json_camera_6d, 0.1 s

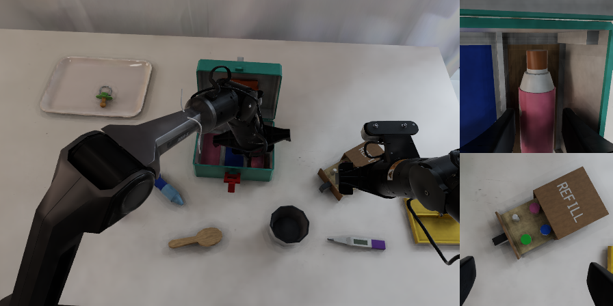R 261 47 629, 0 8 100, 100 1 0, 96. L 63 -3 766, 26 42 87, 96 -7 -26, 38. Camera 693, 1 -50 -87
{"right": {"position": [0.261, 0.047, 0.629], "rotation": [0.006, -0.997, 0.078, 1.000, 0.006, 0.003], "gripper": 0.096}, "left": {"position": [0.063, -0.003, 0.766], "rotation": [0.049, -0.905, 0.422, 0.964, -0.067, -0.256], "gripper": 0.038}}

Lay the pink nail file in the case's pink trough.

{"right": {"position": [0.261, 0.047, 0.629], "rotation": [0.005, -0.997, 0.077, 1.000, 0.005, 0.002], "gripper": 0.096}, "left": {"position": [0.064, -0.002, 0.768], "rotation": [0.049, -0.906, 0.420, 0.964, -0.067, -0.256], "gripper": 0.039}}
